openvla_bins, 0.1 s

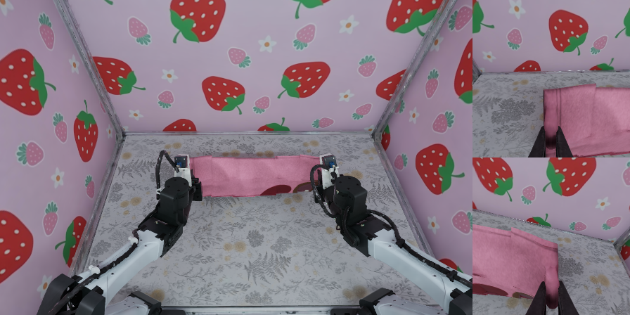R 262 47 840, -7 -56 83, 97 -23 -7, 12. L -144 48 844, 4 -57 82, 100 2 -3, 11. Camera 909, 0 -63 -77

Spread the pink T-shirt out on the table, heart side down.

128 139 132 107 129 128 0 128 139 132 106 127 128 0
